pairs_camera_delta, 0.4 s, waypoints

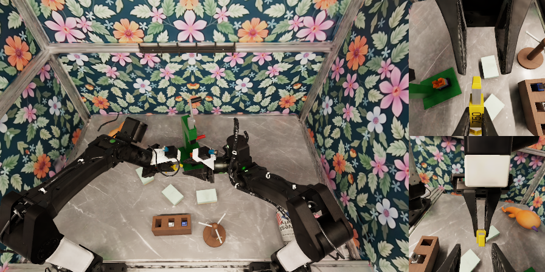R -59 104 759, -99 8 13, 0 -86 50, 35. L -115 110 784, 71 37 60, -2 86 -50, 13. Camera 885, -1 -64 -77

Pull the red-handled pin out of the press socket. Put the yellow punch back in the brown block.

R: position x=-15 y=-5 z=+4 rotation rx=+0.8 ry=+0.4 rz=+1.3 grip=+1 | L: position x=+0 y=+0 z=+0 grip=-13
